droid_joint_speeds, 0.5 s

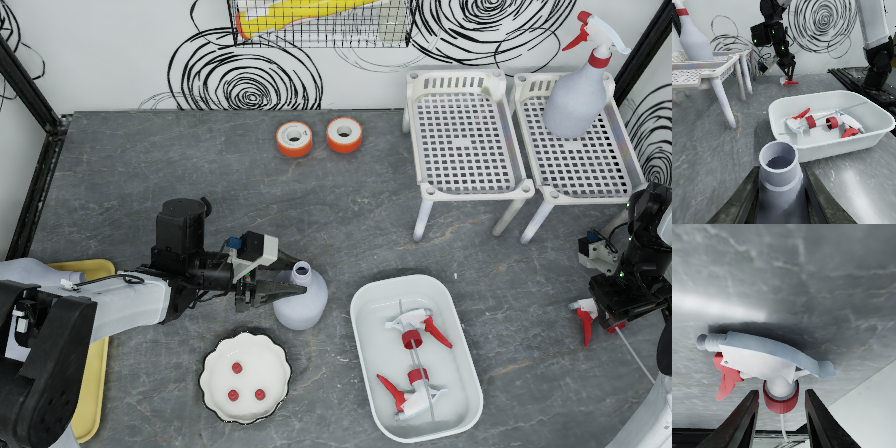R joints -23 117 81 -65 11 -37, 291 -461 33, -25 -9 -96, 26 -97 3, 40. L joints -15 110 50 23 73 38, 326 48 129, -1 -98 -17, -100 2 -3, 35. Camera 6 1 845, 50 -1 -87, -2 -100 0

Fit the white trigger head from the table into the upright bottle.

[0.00, -0.01, -0.01, 0.01, 0.01, 0.01, 0.78, 0.00, 0.00, 0.00, 0.00, 0.00, 0.00, 0.69]
